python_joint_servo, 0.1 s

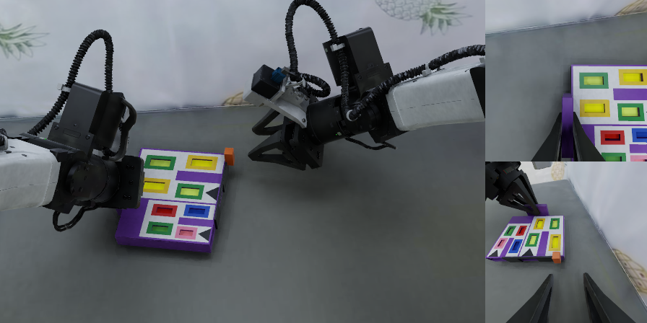R joints 22 116 64 1 -43 -38, 381 -29 61, 17 81 -56, 98 -22 -2, 42. L joints -25 93 45 -12 -3 -13, 334 166 43, 48 -16 -86, -21 -98 7, 12. Camera -183 35 808, 58 -4 -81, -7 -100 0
right.servo_j([0.389, 2.019, 1.123, 0.009, -0.753, -0.669])
right.gripper.move(0.042)
left.servo_j([-0.433, 1.617, 0.787, -0.213, -0.050, -0.228])
left.gripper.move(0.012)

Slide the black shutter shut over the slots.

right.servo_j([0.392, 2.021, 1.112, 0.047, -0.800, -0.671])
right.gripper.move(0.043)
left.servo_j([-0.437, 1.673, 0.784, -0.151, -0.130, -0.216])
left.gripper.move(0.000)
